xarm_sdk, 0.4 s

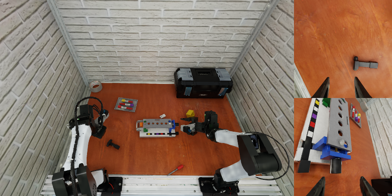R 325 -148 82, 46 76 -46, 72 -1 70, 54. L 247 341 131, 33 -5 -94, -38 -92 -8, 39. Camera -118 80 895, 62 0 -78, 0 -100 1
right.set_servo_cartesian([325.4, -148.1, 82.2, 123.6, -33.3, 129.0])
right.set_gripper_position(489)
left.set_servo_cartesian([247.1, 341.4, 130.7, -175.1, -18.7, -24.0])
left.set_gripper_position(356)

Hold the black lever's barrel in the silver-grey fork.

right.set_servo_cartesian([306.2, -167.4, 102.4, 128.6, -37.5, 120.9])
right.set_gripper_position(488)
left.set_servo_cartesian([230.1, 321.9, 112.5, -170.3, -8.4, -44.6])
left.set_gripper_position(362)
